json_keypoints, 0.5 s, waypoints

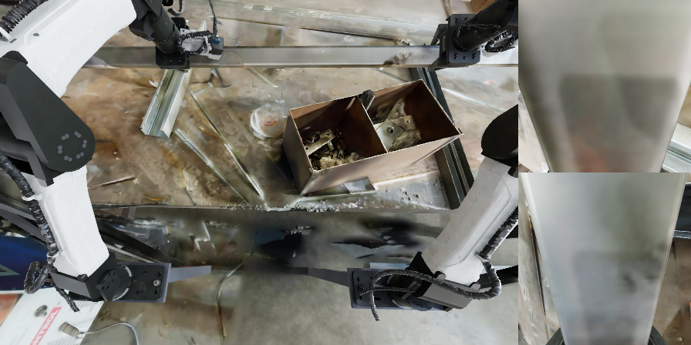R 534 -430 140, 41 -1 -91, -91 -2 -41, 48. L 525 203 132, 42 1 -91, -91 -2 -42, 47. Camera 49 -3 551, 37 1 -93, 2 -100 0
{"right": {"points": [485.1, -428.4, 249.4, 565.1, -429.3, 153.7, 503.0, -430.4, 126.0]}, "left": {"points": [474.3, 201.5, 240.9, 494.6, 202.3, 118.0, 555.5, 203.4, 146.4]}}

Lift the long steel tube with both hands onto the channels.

{"right": {"points": [496.3, -430.6, 161.1, 526.0, -425.5, 44.3, 500.3, -425.7, 40.6]}, "left": {"points": [486.7, 202.3, 162.2, 491.5, 208.3, 41.9, 513.1, 208.4, 44.8]}}
